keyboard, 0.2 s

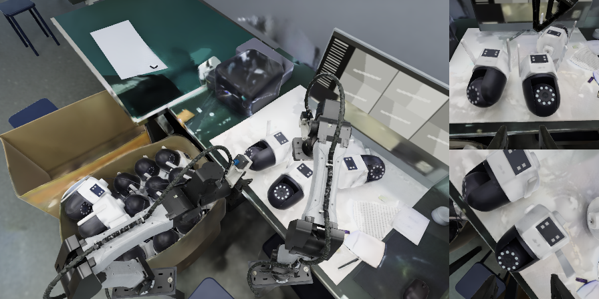R 239 699 443, -3 94 35, 100 2 4, 49. L 56 705 363, 74 43 52, 58 -1 -81, 29. Camera 981, -1 83 55, 100 1 0

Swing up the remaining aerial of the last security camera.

R> a2 r1 s2 L> a6 r1 s1
